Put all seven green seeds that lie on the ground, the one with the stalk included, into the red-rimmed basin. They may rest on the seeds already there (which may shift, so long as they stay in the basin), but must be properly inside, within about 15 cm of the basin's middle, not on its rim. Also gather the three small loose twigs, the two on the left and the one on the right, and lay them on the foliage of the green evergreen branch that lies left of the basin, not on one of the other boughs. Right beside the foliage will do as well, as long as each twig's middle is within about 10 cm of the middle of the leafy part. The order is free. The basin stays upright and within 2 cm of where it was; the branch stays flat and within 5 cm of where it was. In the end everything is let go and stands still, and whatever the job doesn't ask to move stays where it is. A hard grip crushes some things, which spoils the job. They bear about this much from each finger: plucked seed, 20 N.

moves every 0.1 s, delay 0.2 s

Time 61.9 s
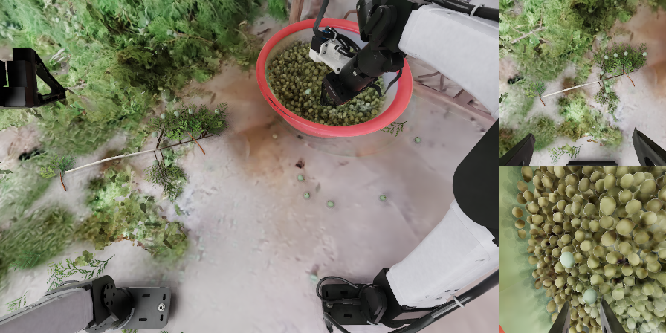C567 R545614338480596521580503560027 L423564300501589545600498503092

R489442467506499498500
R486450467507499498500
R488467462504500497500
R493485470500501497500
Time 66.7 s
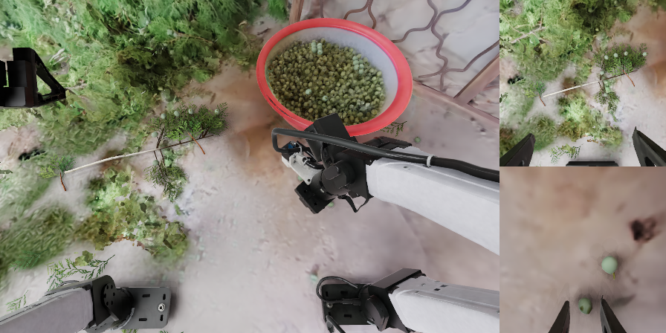C567 R533638288489599513577500564027 L423564300501589545600498503092

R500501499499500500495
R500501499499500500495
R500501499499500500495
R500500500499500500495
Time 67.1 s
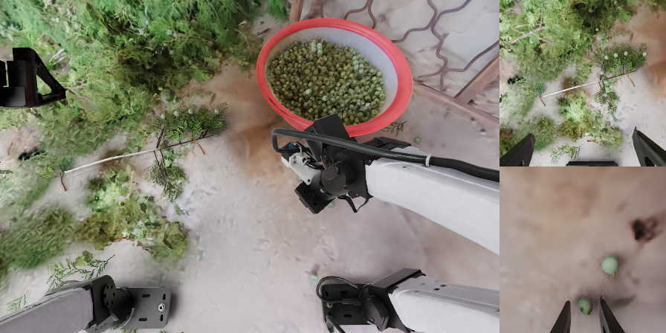C567 R533638288489599512577500564023 L423564300501589545600498503092

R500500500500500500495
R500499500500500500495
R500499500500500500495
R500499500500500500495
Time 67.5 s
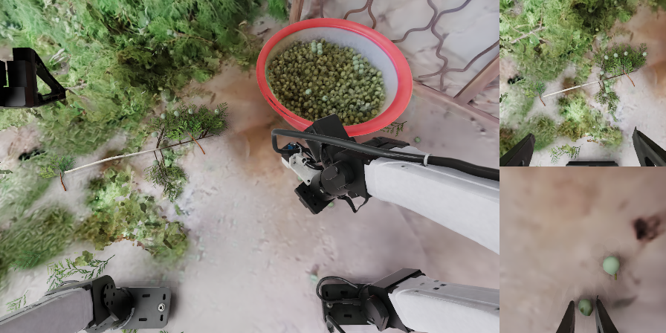C567 R534638288490599512577501564016 L423564300501589545600498503092

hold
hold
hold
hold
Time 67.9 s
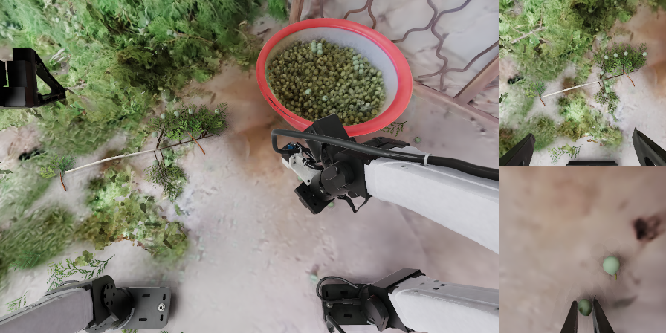C567 R534638288490599512577501564013 L423564300501589545600498503092

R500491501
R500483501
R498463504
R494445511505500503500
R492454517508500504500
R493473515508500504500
